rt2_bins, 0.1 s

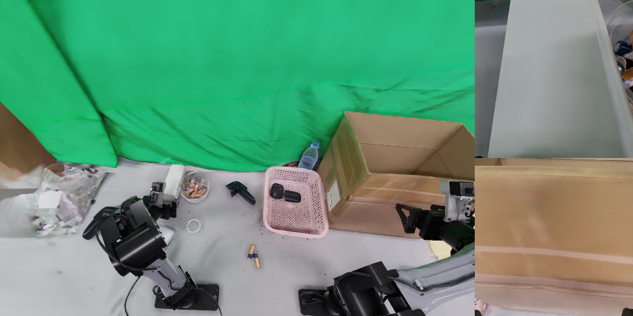R 195 -400 309, 85 1 -53, 1 -100 -1, 92. L 335 373 31, 85 -17 -50, -18 -98 2, 90. Camera -66 78 817, 63 1 -78, 4 -100 1

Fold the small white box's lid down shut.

0 128 128 128 128 128 128 0 129 128 127 129 129 128 2
